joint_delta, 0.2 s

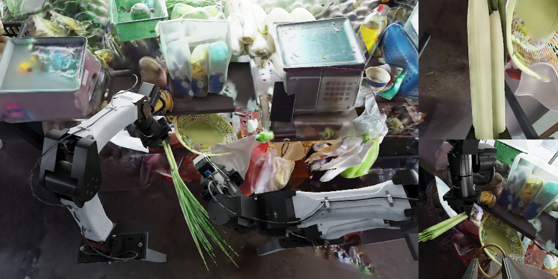R joints 87 70 49 -11 57 11, 158 3 155, 86 42 -29, 49 -83 28, 24. L joints -20 108 79 -58 19 -47, 315 137 -19, -7 -31 -95, 45 -86 25, 17. Camera -83 10 751, 47 -3 -88, -7 -100 -1

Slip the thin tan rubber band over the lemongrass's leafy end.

R524481506532530452496 L513494540498529450483
